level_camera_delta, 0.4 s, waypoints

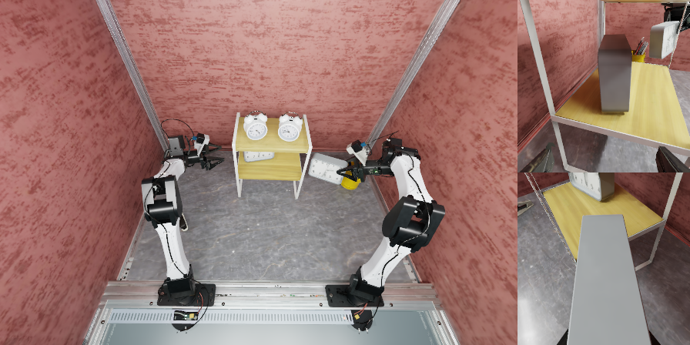R 348 633 548, -78 51 36, 47 10 88, 42. L -157 668 655, 96 7 26, 26 -2 -96, 75. Camera 881, 2 77 64, 100 -2 0

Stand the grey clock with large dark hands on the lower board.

R487471506508495518458 L501500500500501500501
